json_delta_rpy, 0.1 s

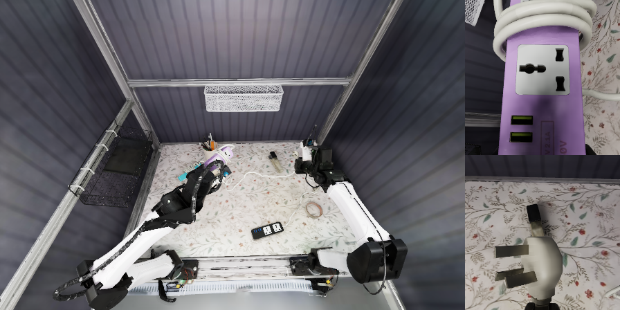R 397 -272 253, 77 9 -63, 8 -100 -5, 10. L 292 150 344, 90 -7 -43, -41 -46 -78, 49. Camera -86 49 912, 63 -1 -78, -2 -100 -1

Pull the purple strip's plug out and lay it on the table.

{"right": {"position": {"x": -2.7, "y": 2.7, "z": -27.8}, "rotation": {"roll": -0.2, "pitch": 1.7, "yaw": -0.4}, "grip": 0.00}, "left": {"position": {"x": 0.5, "y": -2.5, "z": 5.7}, "rotation": {"roll": -1.4, "pitch": 0.2, "yaw": -3.1}, "grip": 0.10}}
